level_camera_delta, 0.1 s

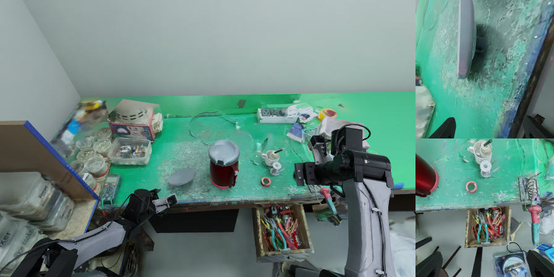R 325 563 345, 0 89 46, 100 0 -1, 92. L -214 808 386, 28 63 72, 36 63 -69, 72. Camera 872, -1 74 68, 100 2 0

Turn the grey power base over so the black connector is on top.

L523491527530515503499
